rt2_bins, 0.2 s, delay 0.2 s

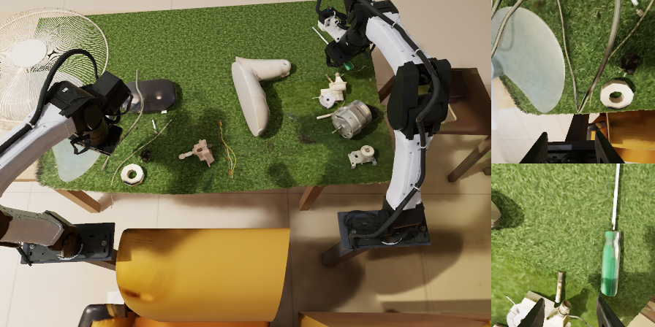R 476 -315 78, 21 13 -97, 55 -84 1, 45. L 216 298 147, 13 20 -97, -32 -92 -23, 41. Camera -168 -25 1036, 34 -2 -94, -5 -100 1

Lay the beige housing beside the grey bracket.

0 99 161 140 131 126 125 130 130 167 146 115 120 150 142
